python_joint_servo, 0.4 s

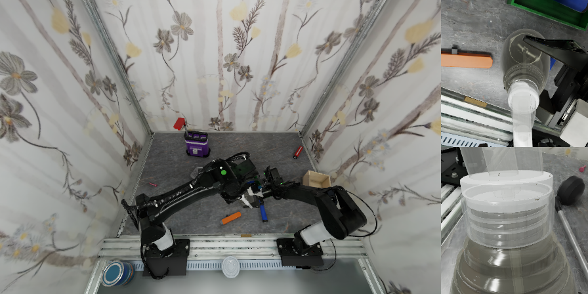R joints 23 88 35 -6 -68 -64, 193 -51 112, -20 93 -32, 96 24 11, 69. L joints -64 93 99 -76 -1 -97, 162 -7 246, 17 -27 -95, 52 -79 32, 30. Camera -112 73 897, 63 -2 -78, -1 -100 1
right.servo_j([0.403, 1.537, 0.615, -0.097, -1.193, -1.115])
right.gripper.move(0.069)
left.servo_j([-1.111, 1.631, 1.735, -1.332, -0.009, -1.699])
left.gripper.move(0.030)

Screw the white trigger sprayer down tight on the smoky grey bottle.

right.gripper.move(0.029)
left.servo_j([-1.112, 1.638, 1.657, -1.221, -0.016, -1.765])
